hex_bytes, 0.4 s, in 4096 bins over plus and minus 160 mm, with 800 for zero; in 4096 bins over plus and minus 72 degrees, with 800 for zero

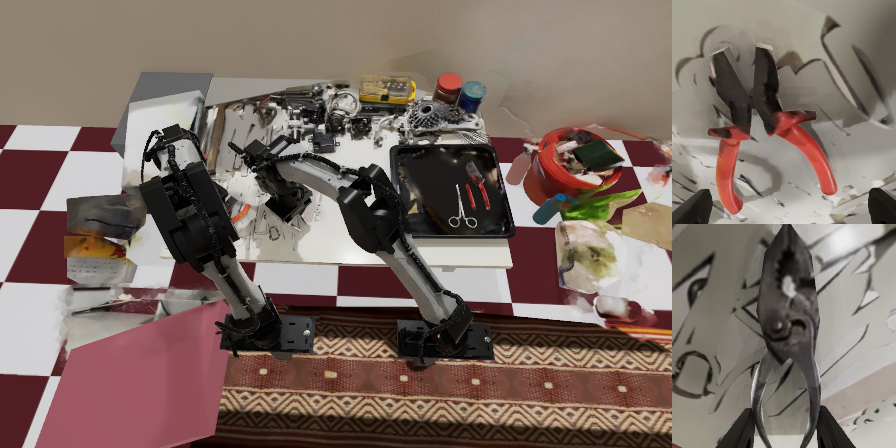R -123 819 461, 1 100 -2, 68 1 73, 38. L -326 790 479, -5 99 10, -81 -10 57, 94. Camera 846, -1 88 47, 100 2 0

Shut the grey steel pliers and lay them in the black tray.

534B137788058088FBFFF800800800800800800000
